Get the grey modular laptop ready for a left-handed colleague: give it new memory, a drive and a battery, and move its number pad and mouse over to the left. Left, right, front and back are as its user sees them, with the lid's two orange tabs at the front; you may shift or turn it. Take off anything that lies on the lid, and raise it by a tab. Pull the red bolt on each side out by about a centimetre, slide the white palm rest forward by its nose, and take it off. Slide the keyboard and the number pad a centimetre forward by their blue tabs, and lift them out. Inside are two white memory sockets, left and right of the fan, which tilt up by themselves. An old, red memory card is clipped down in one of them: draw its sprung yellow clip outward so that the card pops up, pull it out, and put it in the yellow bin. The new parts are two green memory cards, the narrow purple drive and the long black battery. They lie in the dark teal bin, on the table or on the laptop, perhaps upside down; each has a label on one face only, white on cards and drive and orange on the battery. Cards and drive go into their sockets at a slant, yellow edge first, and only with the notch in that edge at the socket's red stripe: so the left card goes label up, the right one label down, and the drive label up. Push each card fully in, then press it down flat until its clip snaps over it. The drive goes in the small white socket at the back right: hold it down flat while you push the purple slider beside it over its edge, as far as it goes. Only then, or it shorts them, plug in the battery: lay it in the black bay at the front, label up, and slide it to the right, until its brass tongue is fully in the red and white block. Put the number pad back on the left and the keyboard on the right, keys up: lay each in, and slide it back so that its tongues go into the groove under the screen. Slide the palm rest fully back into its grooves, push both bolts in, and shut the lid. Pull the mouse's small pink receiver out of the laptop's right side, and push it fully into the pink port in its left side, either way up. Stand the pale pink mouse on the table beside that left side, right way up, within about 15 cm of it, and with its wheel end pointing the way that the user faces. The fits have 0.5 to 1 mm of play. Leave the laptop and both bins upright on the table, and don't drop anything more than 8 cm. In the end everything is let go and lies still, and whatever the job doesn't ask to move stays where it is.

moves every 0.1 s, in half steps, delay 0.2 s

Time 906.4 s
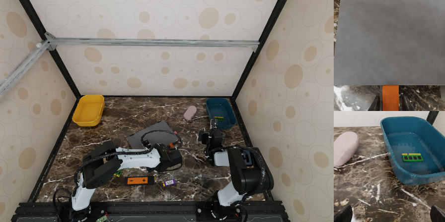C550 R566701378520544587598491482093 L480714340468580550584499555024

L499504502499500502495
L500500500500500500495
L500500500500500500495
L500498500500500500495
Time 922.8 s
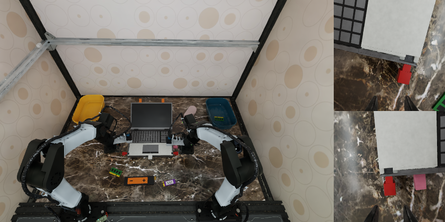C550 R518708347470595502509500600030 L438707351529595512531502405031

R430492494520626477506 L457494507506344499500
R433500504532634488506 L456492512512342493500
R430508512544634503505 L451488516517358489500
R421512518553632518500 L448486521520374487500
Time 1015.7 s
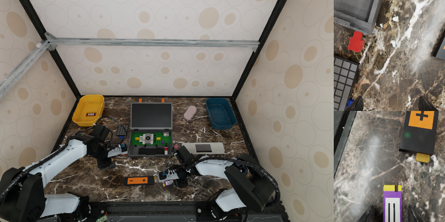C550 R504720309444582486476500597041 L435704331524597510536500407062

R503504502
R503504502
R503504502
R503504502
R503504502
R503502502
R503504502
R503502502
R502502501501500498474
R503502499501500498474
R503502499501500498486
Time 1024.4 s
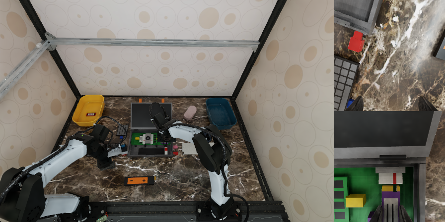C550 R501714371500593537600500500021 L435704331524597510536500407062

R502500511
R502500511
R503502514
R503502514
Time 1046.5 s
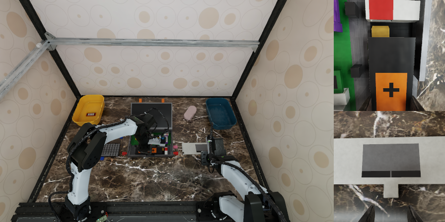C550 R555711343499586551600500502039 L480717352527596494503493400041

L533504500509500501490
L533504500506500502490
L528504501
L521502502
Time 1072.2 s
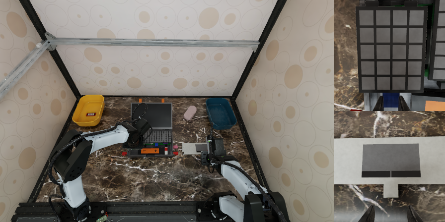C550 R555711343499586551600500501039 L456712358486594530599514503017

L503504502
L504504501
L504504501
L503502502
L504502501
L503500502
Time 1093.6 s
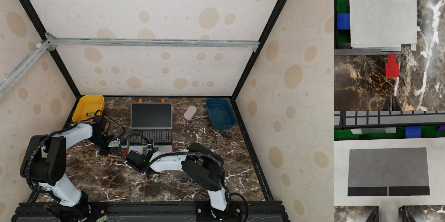C550 R479715340500584555600500500027 L436711347543590500501499400003

R492498533
R492498526
R492498519
R493496514
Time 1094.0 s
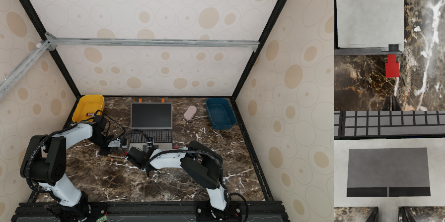C550 R479716343500584555600500500027 L436711347543590500501499400003

R493496514
R493494514
R494492513
R492490512
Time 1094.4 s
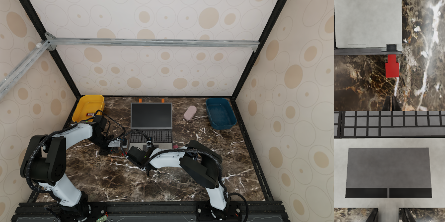C550 R479717343501584555600498501027 L436711347543590500501499400003

R492490512
R492490512
R492490512
R492490512505502503500
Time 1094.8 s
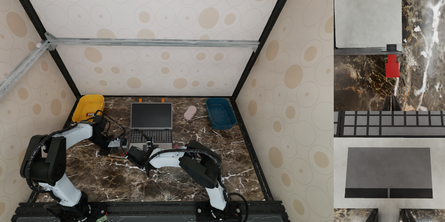C550 R479717344501584554600497502027 L436711347543590500501499400003

R494478494505502503500
R494466477504502505500
R496454462505500503504
R500440450503500502500
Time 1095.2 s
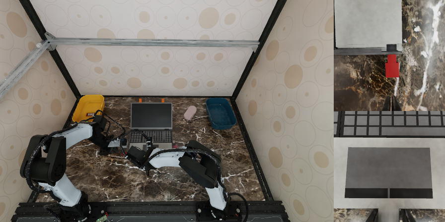C550 R479717344502584554600497501027 L436711347543590500501499400003

R534430460485476486500
R571432472467452466500
R602454483449422454493
R611476484436402451493
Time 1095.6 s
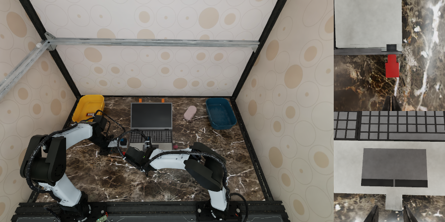C550 R480707342499584555600495508030 L436711347543590500501499400003

R604500470433380463488
R591510457432364477492
R582514451442354498488
R581518446451348513492
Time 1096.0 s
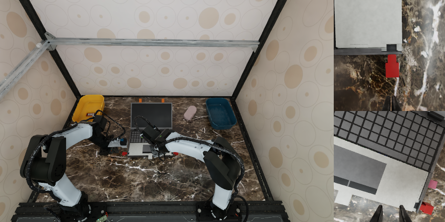C550 R496702349500593537589483543019 L436711347543590500501499400003

R581530443470346528493
R577532448486346543500
R561542451495372547500
R544546459502398547500
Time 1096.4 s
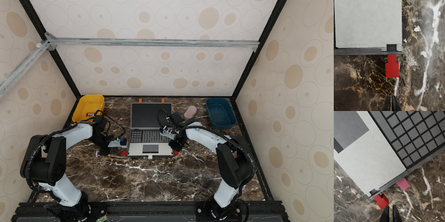C550 R518706352482598512543497590002 L436711347543590500501499400003

R505532456502426537500
R474520452496450528500
R456510447490466522500
R463510444483480518500
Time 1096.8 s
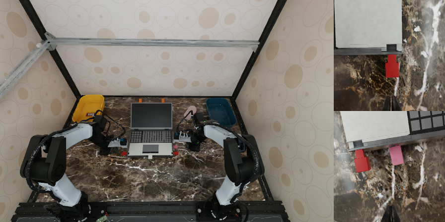C550 R529710354467594509512494599002 L436711347543590500501499400003

R466510442480486516500
R469512439478490515500
R474510445480492513500
R481506459485496509500
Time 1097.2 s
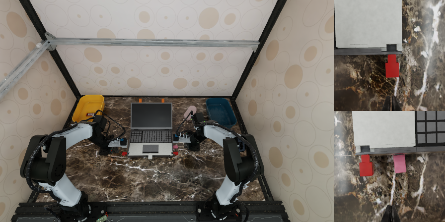C550 R526711353462592507502493600002 L436711347543590500501499400003

R488500478488500507500
R493498488495500504500
R499500494
hold
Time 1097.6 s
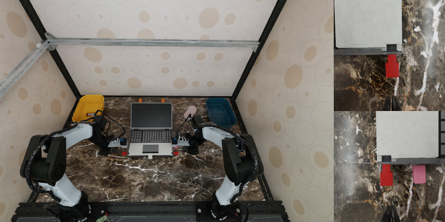C550 R524711348459591501499499600002 L436711347543590500501499400003

hold
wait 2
R493512500 L508512498502498501500
R484524499 L518522498
R478528500 L522526495503496499500
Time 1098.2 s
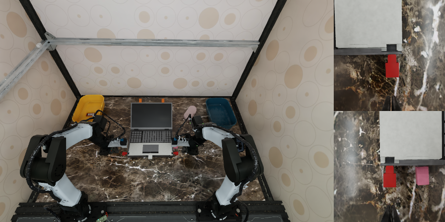C550 R524712347458591500499500600002 L436711347543590500501499400003

R477524506 L524526492
R480514513506502499500 L523520494
R480506516507502500500 L523514498
R480504516506502499500 L522514495
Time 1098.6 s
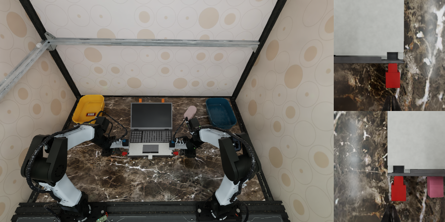C550 R520715345458591497498502600002 L439713348543590502503501400003

R480504513506502499500 L520514494
R477502513507502497500 L520514494
R476500515507502497500 L523514494
R482500517506502499500 L516514494
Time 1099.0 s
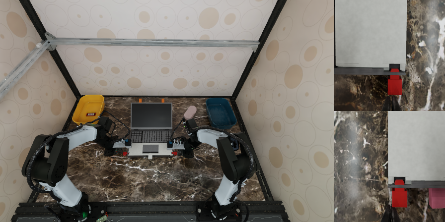C550 R518716345459591497499502600002 L442713348543590503503501400003

R482498517506500502500 L513514494
R483494518507500504500 L513514494
R482492520508498505500 L514514493
R482492520508498505500 L513514494
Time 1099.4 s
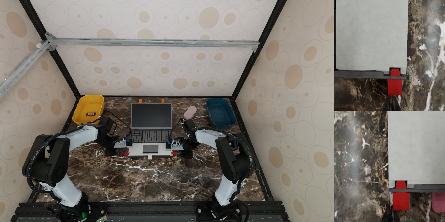C550 R518717344461592497500503600002 L442713348543590503505501400003

R482492520508498505500 L513514494
R483492518508498505500 L513514494
R483492518508498505500 L513514494
R483492518508498505500 L514514493
R483490518508498505500 L514514493
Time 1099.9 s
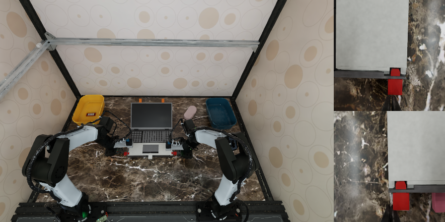C550 R518717344462592497500503600002 L442713348543590503505501400003

R510472518507498507500 L513514494
R536454519507498507500 L513514494
R577450546505498511522 L493496496
R614448568502500511522 L471480497
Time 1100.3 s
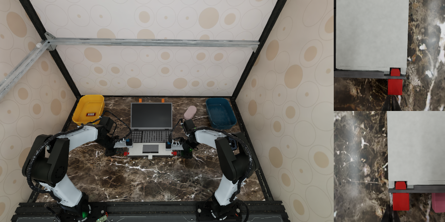C550 R518716345461592498499502600002 L442713348542590503505501400003

R622462566499498509520 L482462534503486507500
R608482543493492507509 L501444575507470514500
R564498501488488504505 L528432617517442518506
R529498478489488502500 L540438632517418521506
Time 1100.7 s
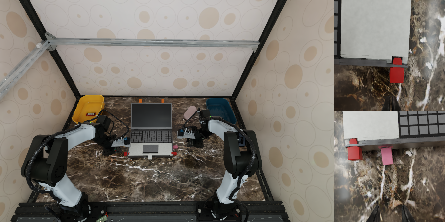C550 R536709361455589506505496600031 L440708353540591506510502401003

R510496471490490501500 L536456631520394513514
R509496475491496499500 L530464637526380505511
R512496479491498499500 L525460641534374491515
R510496481494498498500 L526450649545372479510
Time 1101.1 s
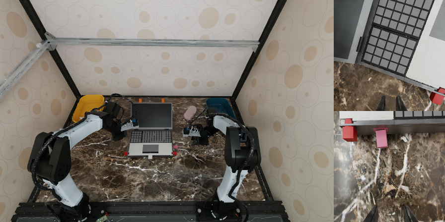C550 R538709361454589503501497600031 L448699369529592526541513410015

R510496485 L529442656554374466515
R508496491 L531434660560378456510
R506496494 L536426667561390447506
R506496499 L537416673562400442500
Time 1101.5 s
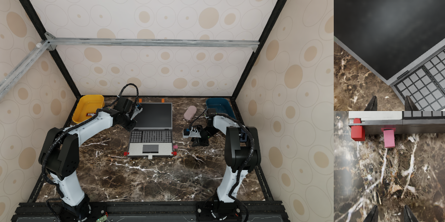C550 R538709359454589499499501600031 L454693390510583555587519455037

R503496502 L534418656551426455500
R503496502 L529426631538450468500
R502496504 L515448582525470483500
R502496504 L506472542514482493500
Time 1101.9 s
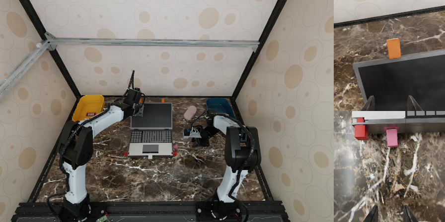C550 R538709358454589498499501600031 L460683413502567574600504494037

R502498504 L495494516507488500500
L497502512506492502500
L498500513506494502500
L500498514508494503500
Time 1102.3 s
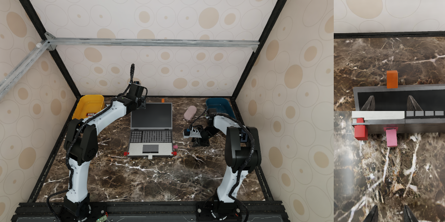C550 R538709358454589499499501600031 L461680417500565576600500500037

L501496513507494500500
L504492512507496500500
L506486509508498498500
L507486507507500497500
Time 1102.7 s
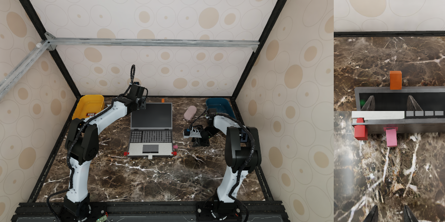C550 R538709358454589499499501600031 L460681418497565576600501503037

L504492505
hold
hold
hold
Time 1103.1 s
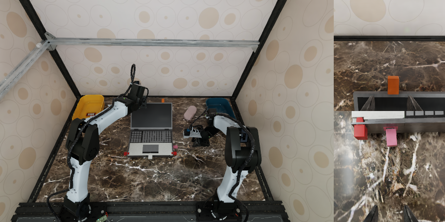C550 R539709358454589499499501600031 L461680419497562578600500503037

hold
L501518520
L504536541
L506546549497502501495
L503552543497502501495
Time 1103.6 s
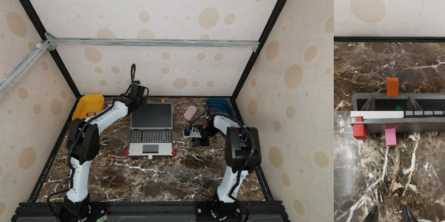C550 R539709359454589499499500600031 L462680421498561579600500503037

L495534526497502501495
L494512513497504501495
L498498506500504500495
L501500503500504500495
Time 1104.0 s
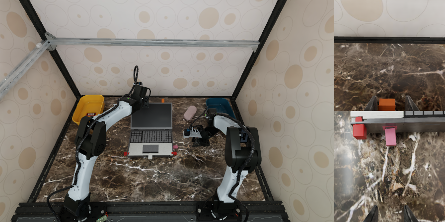C550 R539709359454589499499500600031 L462687426497562578600500504030

L497508501497504501495
L498508499497504501495
L498508499497504501495
L498508499497502501495
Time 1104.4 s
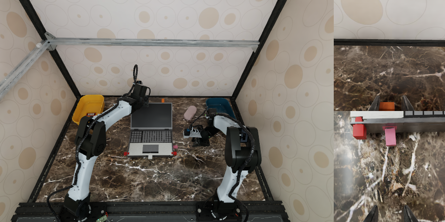C550 R539709359454589499499500600031 L462686427498562579600500503023

L501508498497502501495
L502508497497502501495
L504506498497502501495
L502506497497502501495
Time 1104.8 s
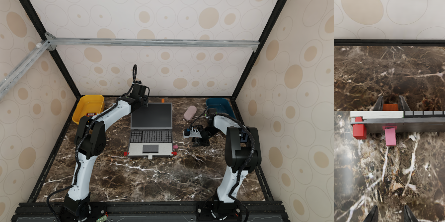C550 R539709359454589499499500600031 L461686427498562579600500503016

L501506498497500501495
L502506497497500501495
L501506498499500502507
L499506497
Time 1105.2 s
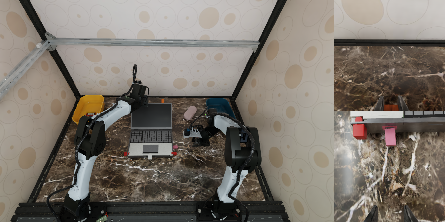C550 R539709359454589499499500600031 L461686427498562579600500503016

L500480474496500499500
L500452450493500500500
L501430419490500501500
L502410388487500501500
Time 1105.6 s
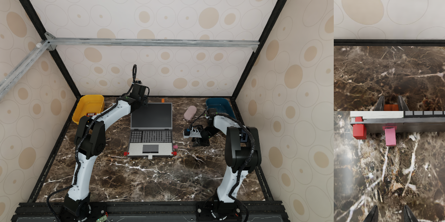C550 R539709359454589499499500600031 L461686427498562579600500503016

L502402362487500501500
L503412354487500501500
L502434351487500501500
L502452351484500502500
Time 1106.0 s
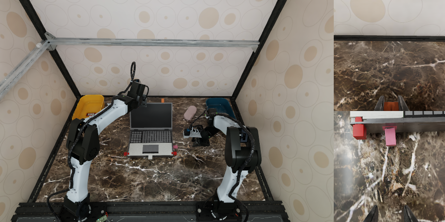C550 R539709359454589499499500600031 L461676416498564577600500503016

L502470348484502502500
L503484346484502502500
L502502344484502502500
L501516345484500502500
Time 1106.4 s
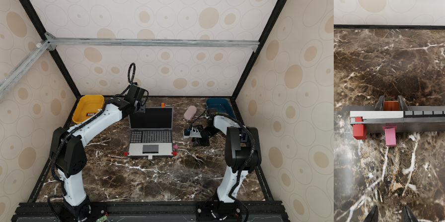C550 R539709359454589499499500600031 L461667395498567574600500503016

L501532350484500502500
L500546354482502502500
L500564361482502502500
L501576367482502502500
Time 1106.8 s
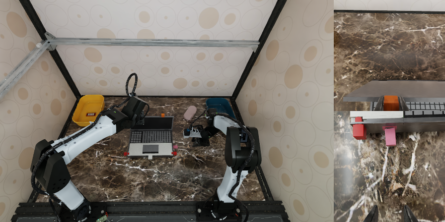C550 R539709359454589499499500600031 L462668377497569572600500504016

L500592376482502502500
L499602385483502501500
L499614399481502500500
L500624409480502501500
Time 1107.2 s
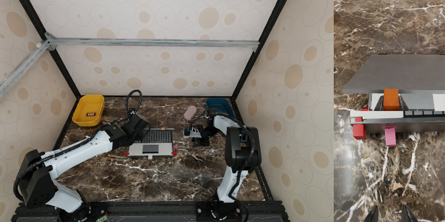C550 R539709359454589499499500600031 L462678358497572569600500504016

L499630425480502501500
L499632440483500501500
L499612461488498497500
L502584479493496496500
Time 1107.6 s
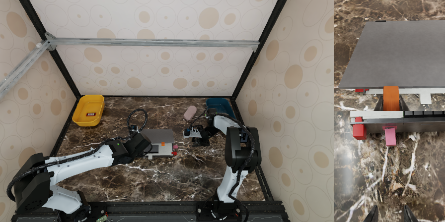C550 R539709359454589499499500600031 L462696345497578562600503501016

L503554492498496492500
L502542497500498493500
L501540498502498494500
L502538501
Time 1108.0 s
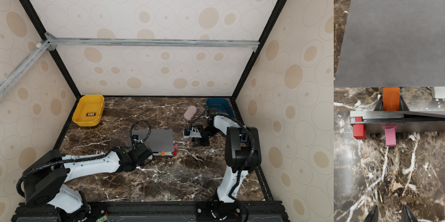C550 R539709359454589499499500600031 L462708342497581559600503501016

L502538501
L501538503502500497500
L501524503
L501512503
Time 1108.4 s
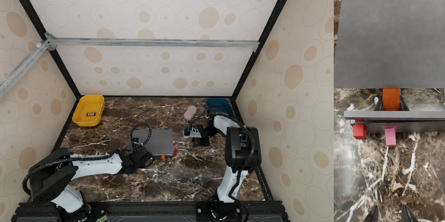C550 R539709359454589499499500600031 L462714341496582558600503502016

L501504503
L501504503
L501504503
L501504503
L501504503
L501504503
L501504503502500497520
L501504503502500497520
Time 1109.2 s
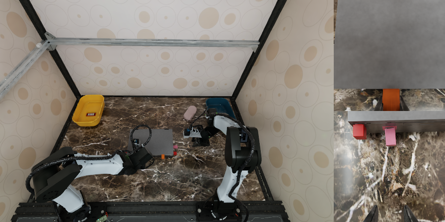C550 R539709359454589499499500600031 L462715341496582558600503502016

L496504502502500497512
L488504500
L485502497
L491498499
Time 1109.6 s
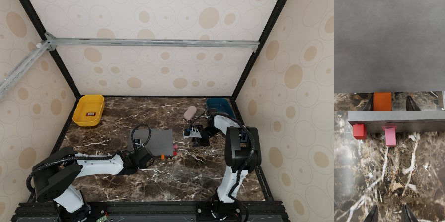C550 R539709359454589499499500600031 L464715342500581558600500501035

R452496497 L494496498
R404494497 L494496498
R377490498 L496478488
R374490499 L497460479
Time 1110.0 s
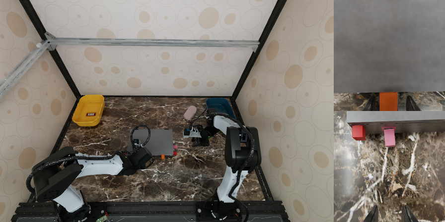C550 R536709359454589499499501600031 L463716341499581558600500501035

R428494508500510500500 L495446471
R468494515503512499500 L496440466
R493498514503510499500 L464436493493494507500
R500500512503506499500 L434430524485492512500
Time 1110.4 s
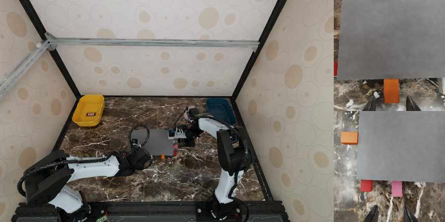C550 R518708357454589497497502600031 L462710338500582558600499500035

R499500509 L395452553473494511500
R500500507 L375478559463500509500
R500500507 L374510553462510504500
R499500504 L388520551464518496500
